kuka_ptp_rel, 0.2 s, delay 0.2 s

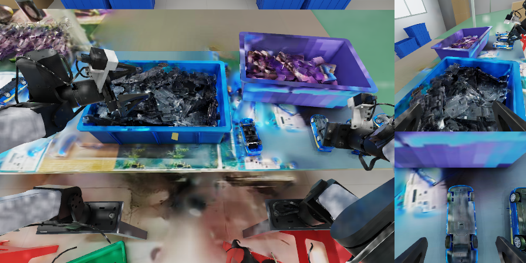R joints -49 53 25 -26 -28 -34, 220 -433 80, 70 -7 -71, -11 -99 0, 86. L joints -4 65 30 21 57 25, 293 150 214, 46 -87 -15, -88 -43 -21, 91. Camera -84 0 556, 54 -2 -84, -1 -100 1

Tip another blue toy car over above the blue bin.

R: PTP_REL {A1 2.21, A2 6.72, A3 -1.96, A4 8.92, A5 1.35, A6 1.90}
R: GRIP(85.8)
L: GRIP(92.0)
